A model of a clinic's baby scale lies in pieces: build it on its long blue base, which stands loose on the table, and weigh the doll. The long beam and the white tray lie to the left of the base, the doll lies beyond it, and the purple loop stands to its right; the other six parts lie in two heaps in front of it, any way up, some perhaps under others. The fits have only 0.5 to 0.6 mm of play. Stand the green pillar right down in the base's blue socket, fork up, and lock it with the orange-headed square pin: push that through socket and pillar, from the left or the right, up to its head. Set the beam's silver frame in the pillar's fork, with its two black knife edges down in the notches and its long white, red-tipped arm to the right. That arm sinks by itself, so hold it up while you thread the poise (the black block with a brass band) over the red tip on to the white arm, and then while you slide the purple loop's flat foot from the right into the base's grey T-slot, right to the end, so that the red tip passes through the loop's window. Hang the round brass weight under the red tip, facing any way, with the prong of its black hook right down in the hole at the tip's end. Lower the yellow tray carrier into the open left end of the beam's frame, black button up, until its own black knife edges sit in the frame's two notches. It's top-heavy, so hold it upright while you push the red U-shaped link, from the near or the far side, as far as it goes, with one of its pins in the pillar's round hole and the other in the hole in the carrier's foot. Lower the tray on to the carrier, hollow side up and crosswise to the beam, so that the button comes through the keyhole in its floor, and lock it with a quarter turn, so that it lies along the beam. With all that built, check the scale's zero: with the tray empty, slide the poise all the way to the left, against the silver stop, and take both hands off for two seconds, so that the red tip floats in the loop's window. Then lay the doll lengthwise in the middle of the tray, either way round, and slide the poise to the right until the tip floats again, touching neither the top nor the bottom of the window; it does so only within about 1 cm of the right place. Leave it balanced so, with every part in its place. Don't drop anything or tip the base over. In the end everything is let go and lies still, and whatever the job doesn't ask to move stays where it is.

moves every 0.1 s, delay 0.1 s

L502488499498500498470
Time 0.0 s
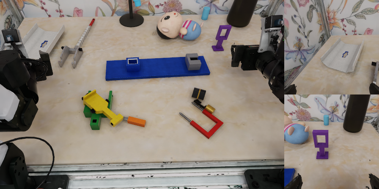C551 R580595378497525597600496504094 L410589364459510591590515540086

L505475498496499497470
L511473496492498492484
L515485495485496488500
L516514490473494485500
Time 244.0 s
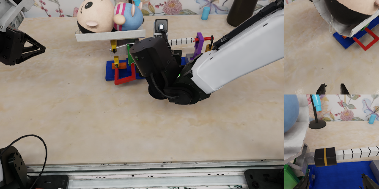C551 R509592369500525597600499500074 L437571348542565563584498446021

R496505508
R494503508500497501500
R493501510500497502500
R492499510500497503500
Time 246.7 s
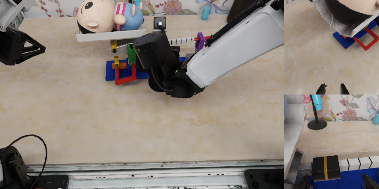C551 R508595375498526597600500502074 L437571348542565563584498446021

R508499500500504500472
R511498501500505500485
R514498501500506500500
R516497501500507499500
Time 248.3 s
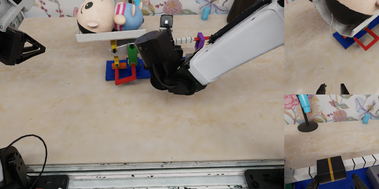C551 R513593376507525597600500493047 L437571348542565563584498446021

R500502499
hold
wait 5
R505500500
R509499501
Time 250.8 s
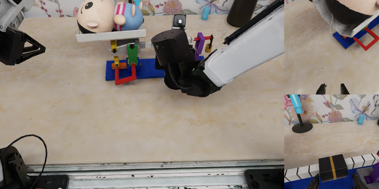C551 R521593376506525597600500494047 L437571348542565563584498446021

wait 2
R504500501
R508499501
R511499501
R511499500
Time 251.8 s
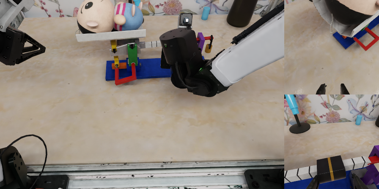C551 R525593377506525597600500494047 L437571348542565563584498446021

R504500500
hold
hold
hold
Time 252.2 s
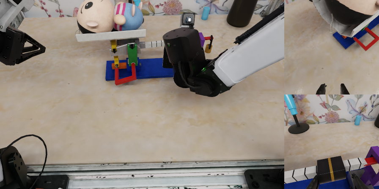C551 R526593377506525597600500494047 L437571348542565563584498446021

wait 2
R504501499
R506500500
R509500500
R509499501
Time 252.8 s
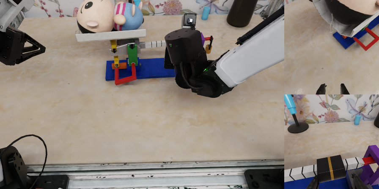C551 R528593377506525597600500494047 L437571348542565563584498446021

R509499501
R506499501
R503499501
hold
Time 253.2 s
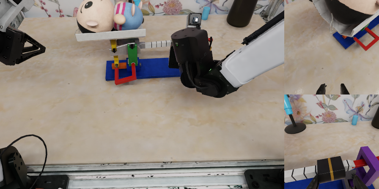C551 R530593377506525597600500493047 L437571348542565563584498446021

hold
hold
hold
hold
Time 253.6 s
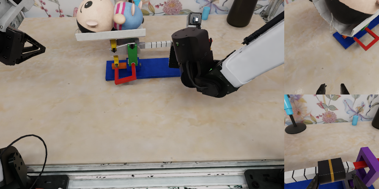C551 R530593377506525597600500494047 L437571348542565563584498446021

hold
hold
hold
hold
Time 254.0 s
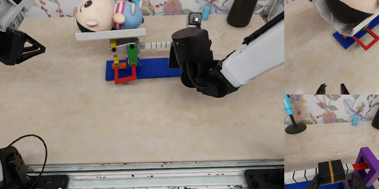C551 R530593377506525597600500494047 L437571348542565563584498446021

hold
R496497487500500500510
R492494474500499500510
R494494471500500500505
R496496473
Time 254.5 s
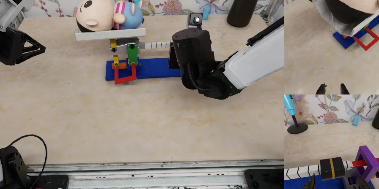C551 R528590372503524597600501497056 L437571348542565563584498446021

R512512487497498498500
R523524496496494497500
R524528502496490498500
R512516505498491500500
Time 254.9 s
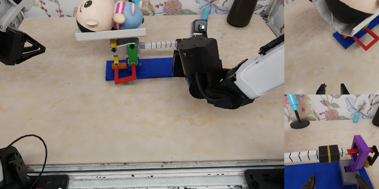C551 R535596369501528596600498499056 L437571348542565563584498446021

R501508505500489502500
R498508505500488502500
R501513503499488501500
R503513503499490500500
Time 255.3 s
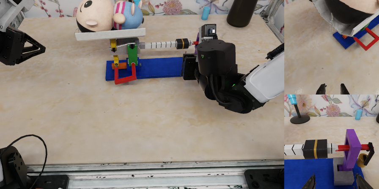C551 R539598371493528596600500507056 L437571348542565563584498446021

R499512502499491500500
R497512502499492499500
R499512502498493499500
R500513501498493499500
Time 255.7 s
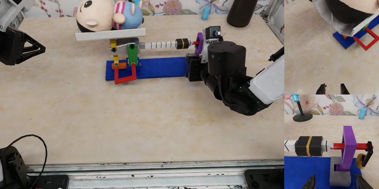C551 R540600372486529595599501514056 L437571348542565563584498446021

R502513500498493499500
R500511500498495499500
R497509499498496499500
R495507499499497500500
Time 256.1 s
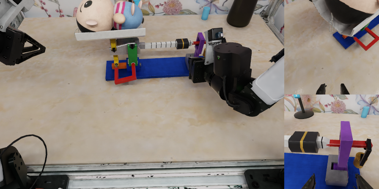C551 R541601372483529594598500517056 L437571348542565563584498446021

R496507499
R498507499
R499508499
R499507499
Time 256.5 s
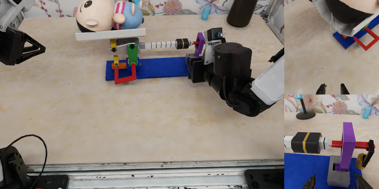C551 R541602372482530594598501519056 L437571348542565563584498446021

R499505500
R500502500
hold
hold
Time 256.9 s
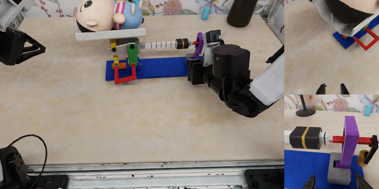C551 R540603372482530594598500519056 L437571348542565563584498446021

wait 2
R498502508
R497505516
R497504516
R495500518
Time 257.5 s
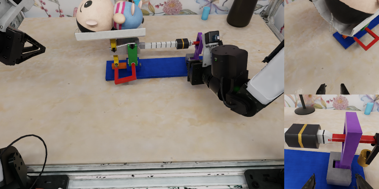C551 R541606374482532593598500519056 L437571348542565563584498446021

R495496517
R495496516
R496497513
R496497510
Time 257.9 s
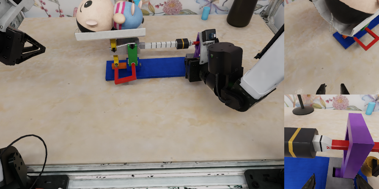C551 R540607378482532593598500519056 L437571348542565563584498446021

R494497508
R492496507
R489496506
R488496505
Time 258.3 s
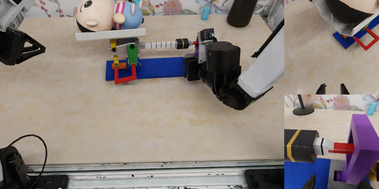C551 R539607379482531593598500519056 L437571348542565563584498446021

R487497503
R491498502
R495498502
R497498503
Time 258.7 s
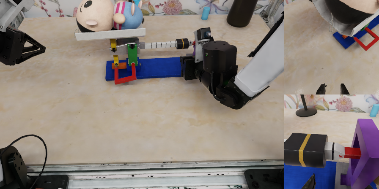C551 R537606379481530593598500520056 L437571348542565563584498446021

R497498503
R496498502
R497498502
R497499502
R497499501
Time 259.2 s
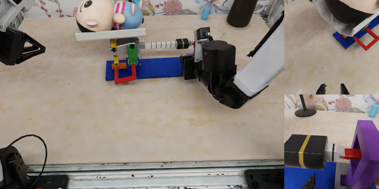C551 R537606380482530594598499519056 L437571348542565563584498446021

R497499501
R497500500
R497500500
R497500500
